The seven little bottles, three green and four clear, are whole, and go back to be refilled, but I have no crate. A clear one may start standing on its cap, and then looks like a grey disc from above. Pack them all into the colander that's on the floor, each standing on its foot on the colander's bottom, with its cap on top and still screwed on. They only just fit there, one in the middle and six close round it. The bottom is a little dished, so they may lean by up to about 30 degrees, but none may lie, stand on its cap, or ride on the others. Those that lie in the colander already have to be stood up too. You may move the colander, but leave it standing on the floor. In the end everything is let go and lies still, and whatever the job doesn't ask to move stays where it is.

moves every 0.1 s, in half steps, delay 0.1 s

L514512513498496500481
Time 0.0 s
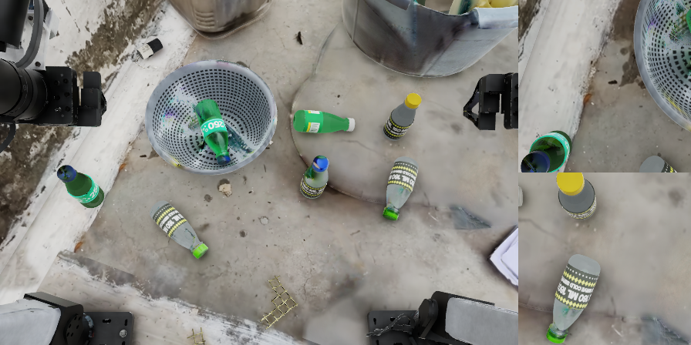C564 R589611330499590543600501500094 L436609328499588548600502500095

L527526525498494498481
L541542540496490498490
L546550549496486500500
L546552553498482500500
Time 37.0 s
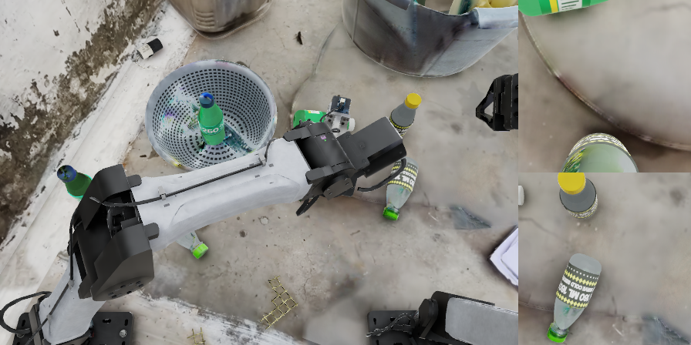C564 R588611330499590543600501501059 L531655329512586550597500475048

L502502504498502500490
L500504504498502500490
L500502504498500500490
L502498502500500498490
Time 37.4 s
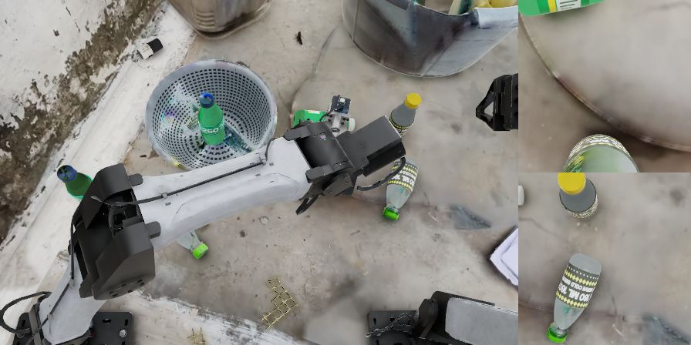C564 R588611330499590543600501501059 L531656329512586549597500475032

L502496500500500498490
L504494500500500498490
L504494500500500498490
L502494500500500498495
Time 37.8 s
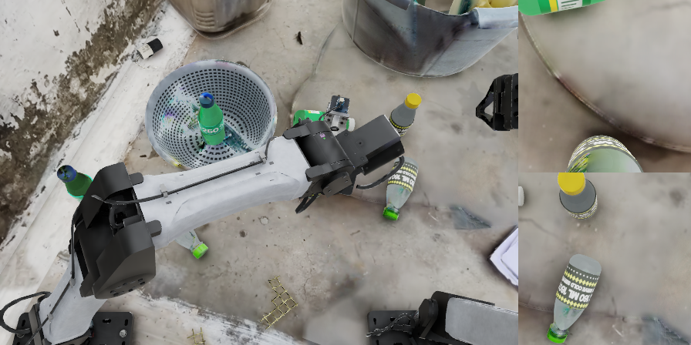C564 R588611330499590543600501501059 L531656329512586549597500475028

L504494500500500498495
L502494500500500498495
L502494500500500500505
hold
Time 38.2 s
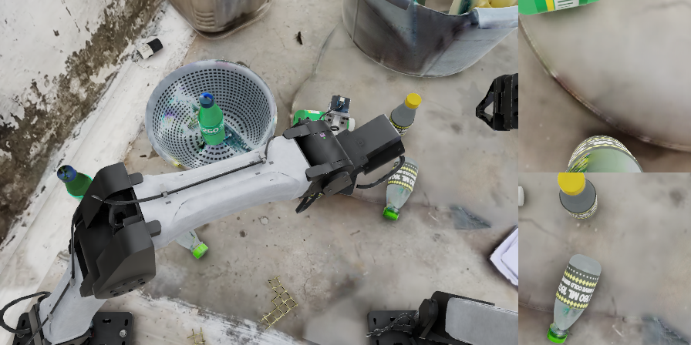C564 R588611330499590543600501501059 L531656329513587548597500475028

hold
hold
L496504500
L496504500
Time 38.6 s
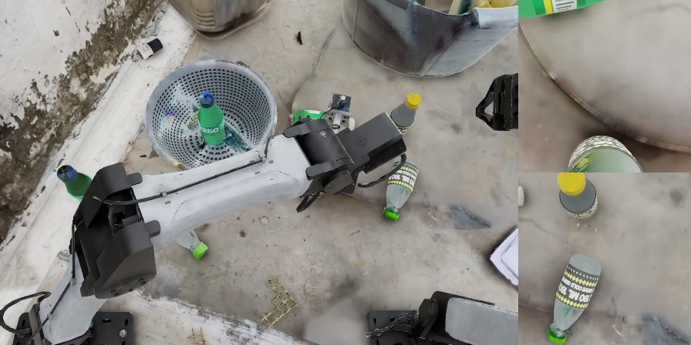C564 R588611330499590543600501501059 L532655329513586548597499475028

hold
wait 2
L498476500
L498454500
L495426507502498498500
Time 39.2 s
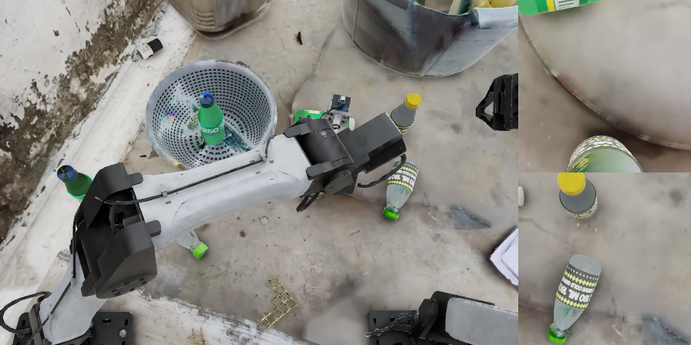C564 R588611330499590543600501501059 L532653329513587548597500475028

L487412510
L472416519502496498500
L461426531502496500500
L450438538502494500500
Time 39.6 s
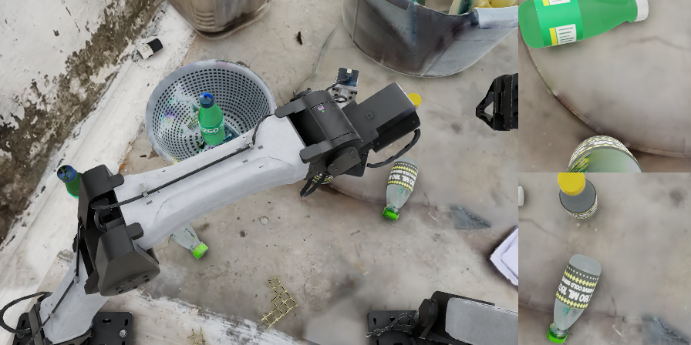C564 R588611330499590543600501501059 L532640332516585551597496476028

L448434542502494498500
L449430544503494494500
L451424544505496491500
L448430542503496490500
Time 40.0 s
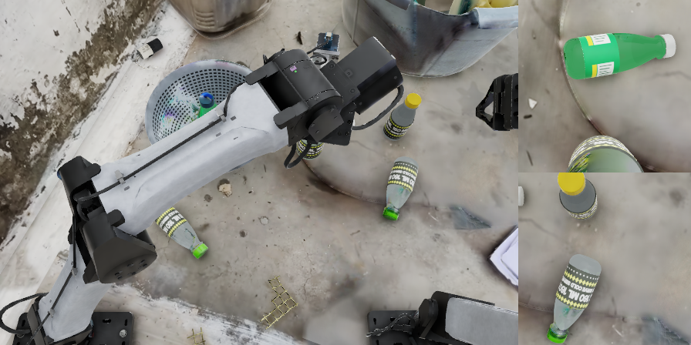C564 R588611330499590543600501501059 L524631340514583553598495481028

L444430541505496489500
L440432543505494487500
L437434545507492487500
L435434548507492487500
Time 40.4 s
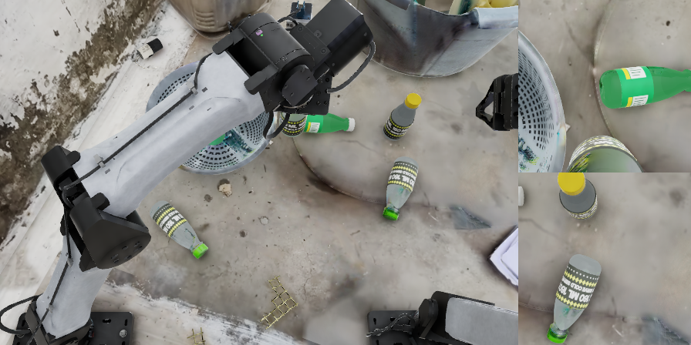C564 R588611330499590543600501501059 L514627350511583554599494488028

L435436550509490487500
L457442529509496487500
L457450527509494489500
L453456533509494489500
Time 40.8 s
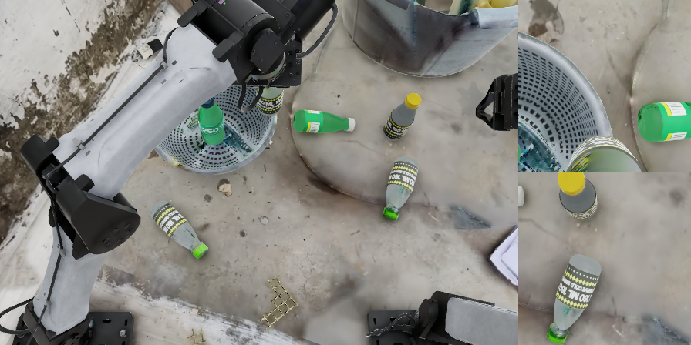C564 R588611330499590543600501501059 L505625358508582556600494495028

L466460524507496489500
L458470535507492491500
L452476542507490491500
L467476530507492491500
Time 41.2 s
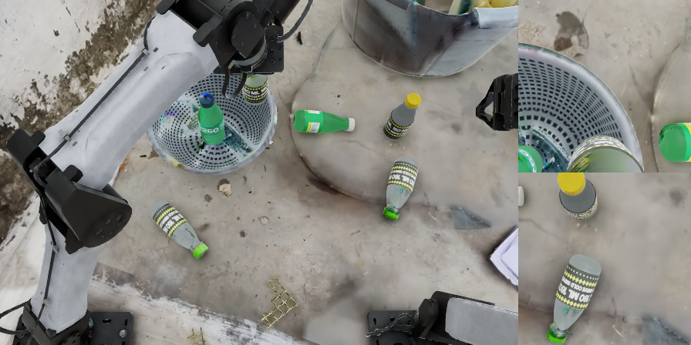C564 R588611330499590543600501501059 L497624364505582557600493501028

L458486535505490493500
L454492537506488495500
L469492528506492495500
L457502533504488498500
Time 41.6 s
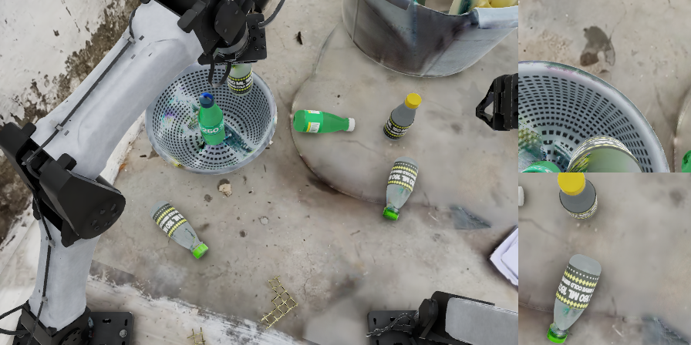C564 R588611330499590543600501501059 L489625370501582557599494508028

L453512533502484500500
L465510526502488500500
L463520524500486502500
L466530520498486502500
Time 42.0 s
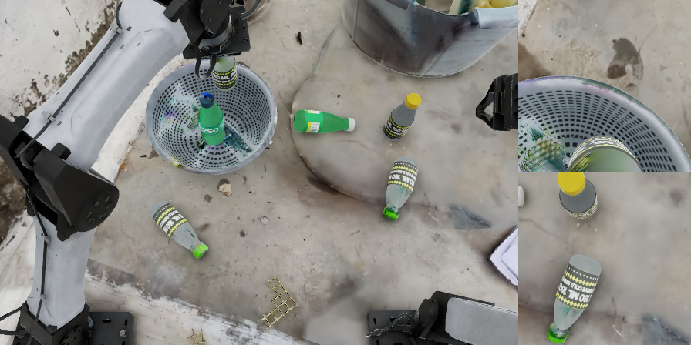C564 R588611330499590543600501501059 L483627373496583556599495514028

L468536518496484502500
L474530517498486502500
L478524515500486500500
L481524510500488500500
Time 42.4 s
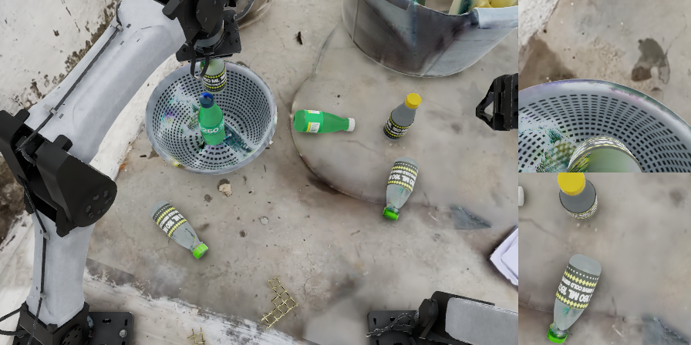C564 R588611330499590543600501501059 L478632375491584553598498519028

L481522508500490500500
L481514508500490500500
L483508510502490500500
L485506510502490500500
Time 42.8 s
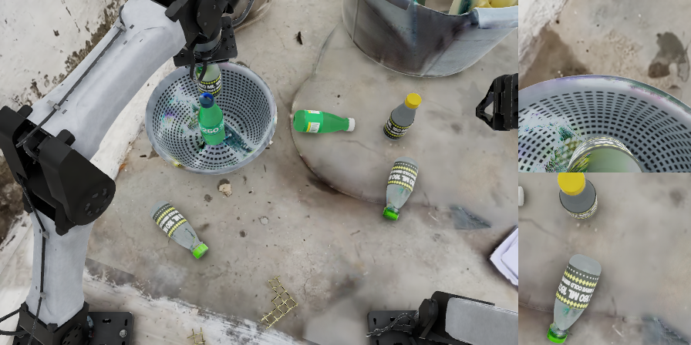C564 R588611330499590543600501501059 L476635375489585551598500522028

L485512508502490500500
L485514506500492502500
L489512505500492500500
L491504507502494500500
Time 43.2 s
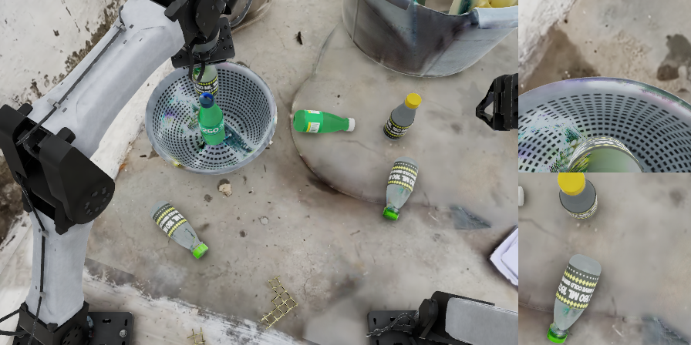C564 R588611330499590543600501501059 L475636375487586550597500524028

L493502505502494500500
L494502505
L494502505
L494502505
L494502505
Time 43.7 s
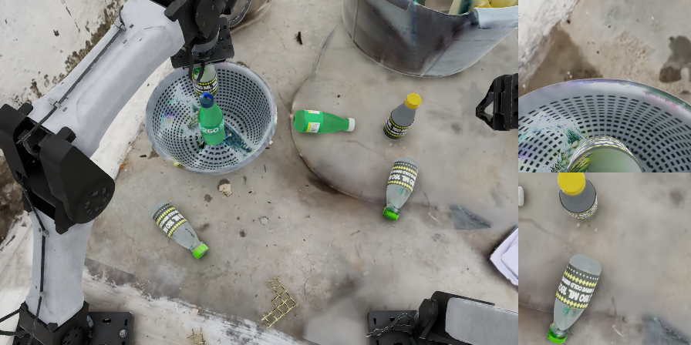C564 R588611330499590543600501501059 L474637375487586550597500525028

L496500504
hold
hold
hold
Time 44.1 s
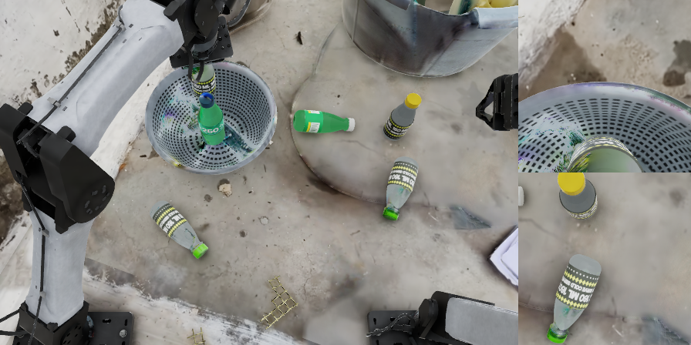C564 R588611330499590543600501501059 L473637376486585550596500527028

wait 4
L502506498
L502512496
L502514496
L501508494
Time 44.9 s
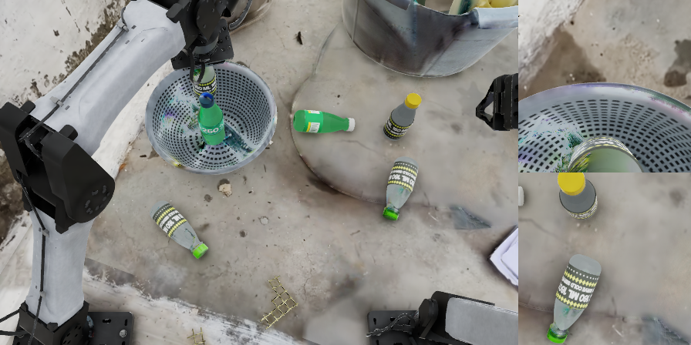C564 R588611330499590543600501501059 L473640376485586549596502527028

L504500496
L503496494
L503490492506502497500
L503482494508502497500
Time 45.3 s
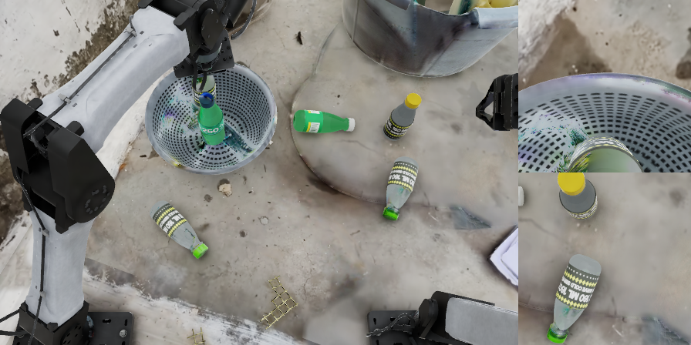C564 R588611330499590543600501501059 L473645376484587547596503527028

L503476494508502497500
L503470494509502495500
L503468492509502495500
L503470490510502497500
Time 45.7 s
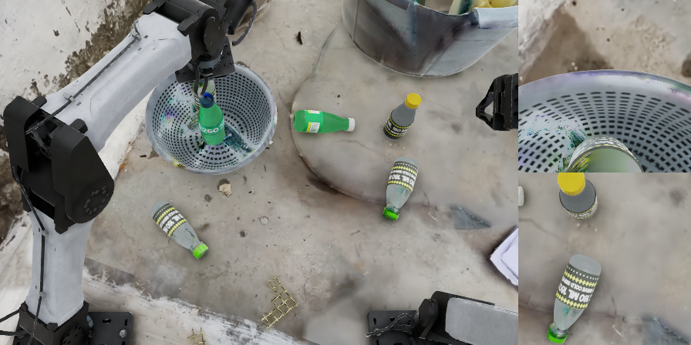C564 R588611330499590543600501501059 L473648376483587547596504527028

L505470491510502497500
L503472492510500497500
L505470491509500495500
L507470489507502495500
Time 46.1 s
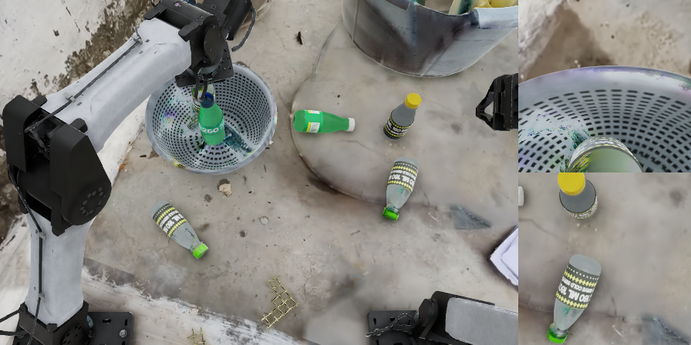C564 R588611330499590543600501501059 L472651375482587547596505528028

L509470489509502495500
L509468489509502495500
L509472489507502495500
L509472491509502495500
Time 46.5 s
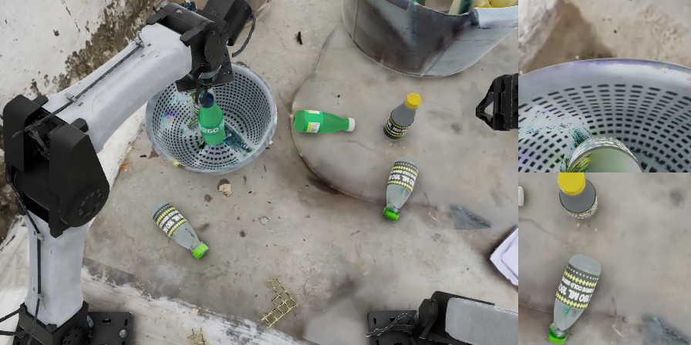C564 R588611330499590543600501501059 L472653375482586547596505528028

L509472489509502495500
L509474487507502495500
L509478489507502495500
L509480489506502495500
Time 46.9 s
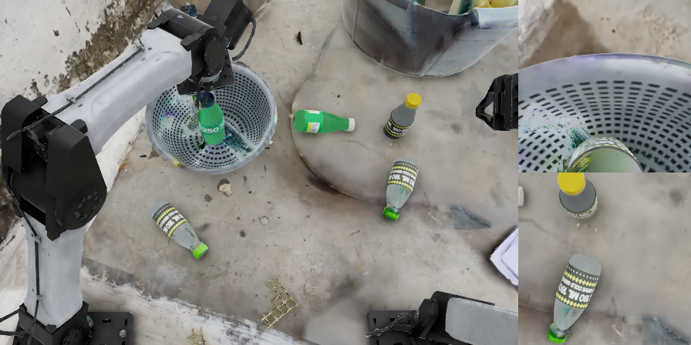C564 R588611330499590543600501501059 L473654374482586548596504528028

L509484487506502495500
L509490487504502496500
L509492487
L509498487
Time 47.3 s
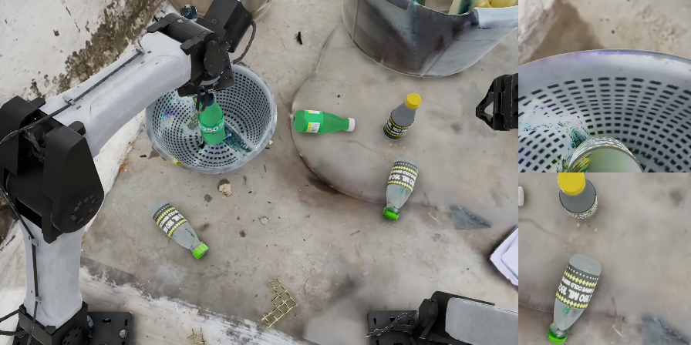C564 R588611330499590543600501501059 L473654374482585550596503528028

L500500500500500500500
hold
hold
L504500498
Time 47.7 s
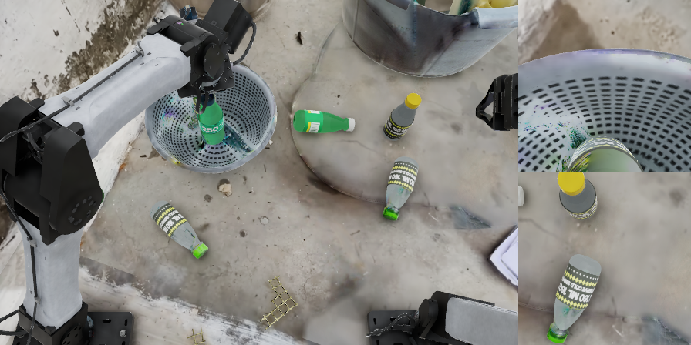C564 R588611330499590543600501501059 L473654374482585550596503528028

L509500493
L513500488
L513500488
L511500489
L509502489
L507502491
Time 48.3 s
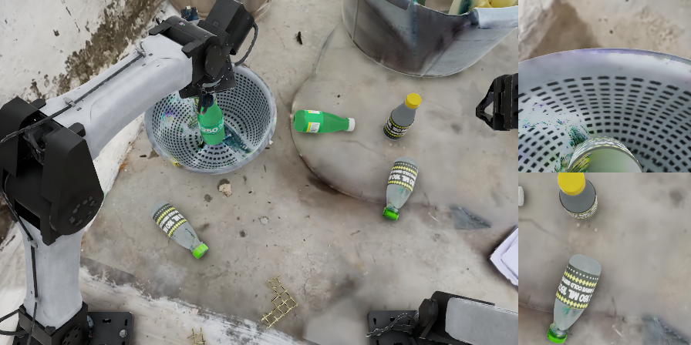C564 R588611330499590543600501501059 L473654373482584551596503529028

L505500491
L505500491
L505500491
L503500494
L502500496
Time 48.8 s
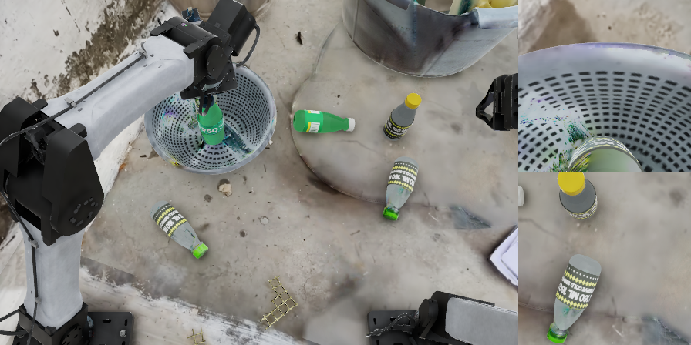C564 R588611330499590543600501501059 L474654373482585550596503528028

hold
hold
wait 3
L502498498500500500514
L502498500500500500514
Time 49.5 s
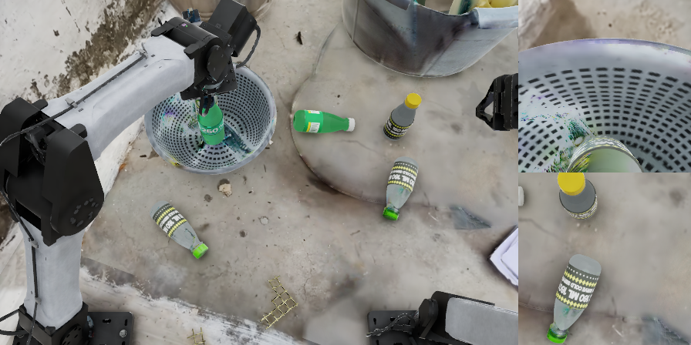C564 R588611330499590543600501501059 L474654372482585550596504528032

L500498500500500500509
hold
hold
hold
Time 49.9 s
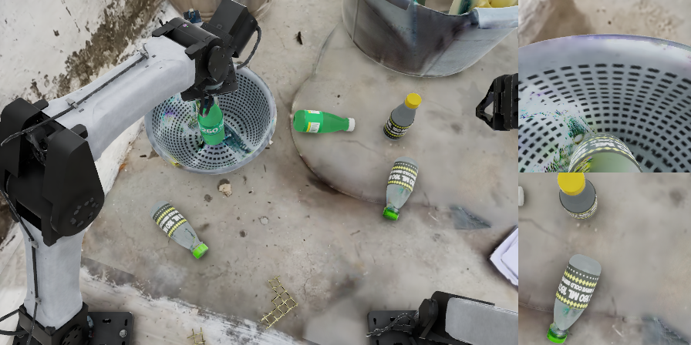C564 R588611330499590543600501501059 L474654372482585550596504528041

R499512512504494502495 L502476496
R497522525508488501495 L503454490
R494536537515480504494 L506428483
R491534547523474505500 L507414475
R490530553529470505500 L496410464500502500519
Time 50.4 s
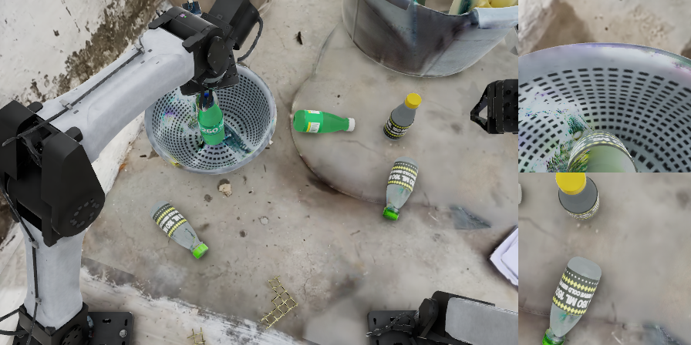C564 R589618332496591542600502504053 L475648372483585550596503528041

R486522556533468504500 L485412453498502502519
R485502544528474503500 L479438460496502502510
R485502544531474505500 L471428457498504500500
R485506546531472505500 L464420452500506498500
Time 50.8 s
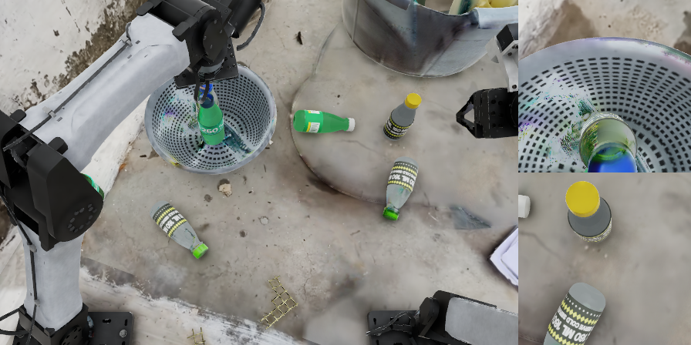C564 R588625339488586549598504517052 L474638367482585549596504527059

R488506536525478503500 L469432461500506498500
R486510538527476503500 L463434454500510498500
R485514544529472505500 L454442449496512498500
R488512534523478505500 L459460458496510500500
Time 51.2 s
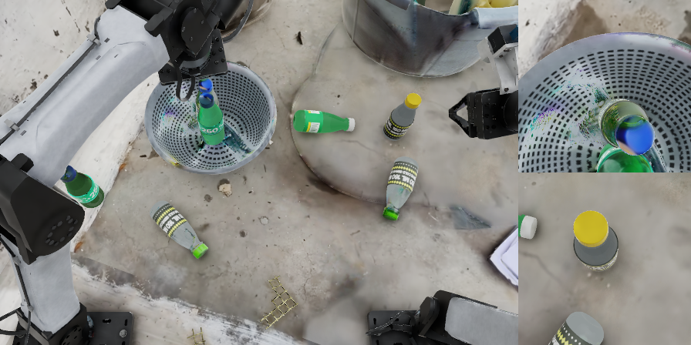C564 R588631344481582555596504526052 L471628361485585550597503524059

R486514536525476505500 L451458455496512498500
R485518542527472505500 L448462450494516499500
R486518534521476504500 L457474457494514501500
R486522536523476505500 L454466453496514498500
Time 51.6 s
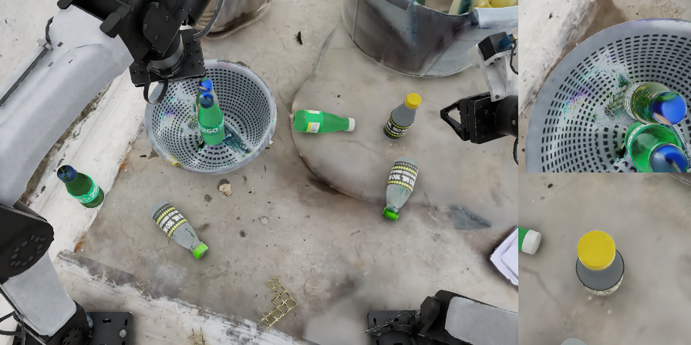C564 R587635347476577558594504534052 L464623356487586549598503521059

R484522540527474505500 L452466447496516498500
R487516530523478505500 L459478456494514499500
R486520532523476505500 L452472453496514498500
R486520536527474505500 L452472447498516498500
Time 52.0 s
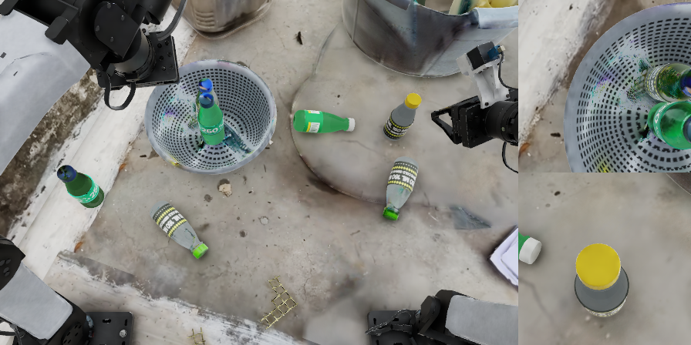C564 R587641351469573561591503542052 L457618350489587548599503517059

R485514528523478503500 L461482454496514500500
R486504520517484504500 L456476449498516498500
R487486514514488502500 L453476445498518498500
R489484509512490503500 L463486454496516498500
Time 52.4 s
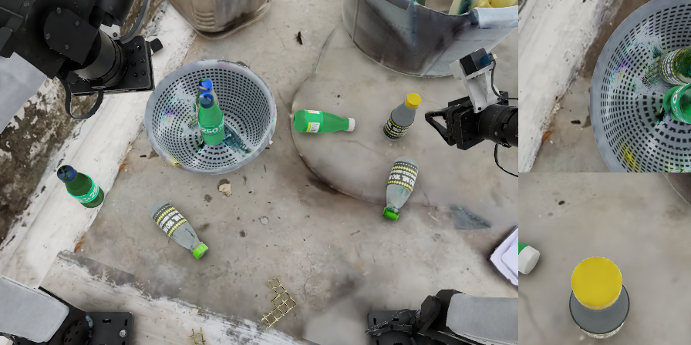C564 R586645354464568564588501548052 L450615343492587548599503512059

R491488505508492503500 L463482454498516498500
R490492503506494503500 L469486455498516498500
R492494501504496504500 L465492454498514500500
R494498499 L476492465498512500500
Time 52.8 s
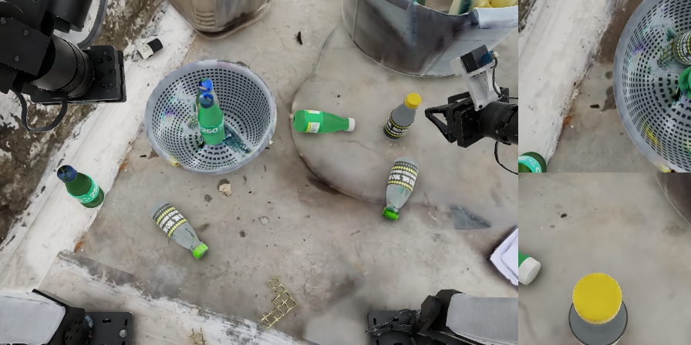C564 R585644355462566565586500551052 L443612337494588547600502508059

R496498498 L482492468500512498500
L485496474498512498500
L483498474500510498500
L485496474500510498500
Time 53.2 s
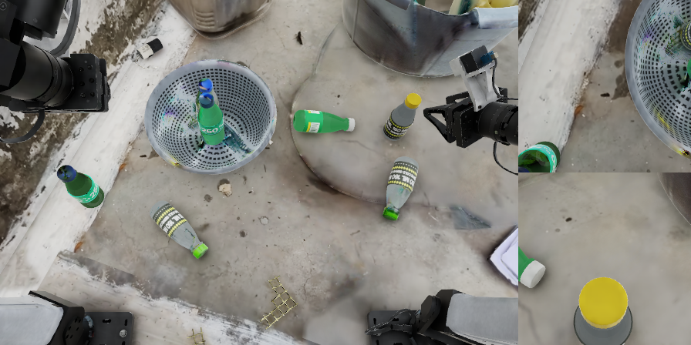C564 R584644355461565565586500552052 L440610333496588547600502505059

L487496475500510498500
L490496479500510498500
L490498479500508498500
L490498479500508498500
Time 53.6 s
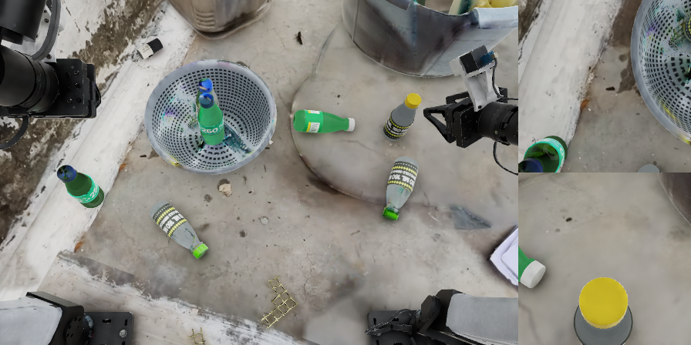C564 R584644355461565565586500552052 L437610330497588547600502502059

L492498483500508498500
L496498486500506498500
L499502490500506498500
L501502492
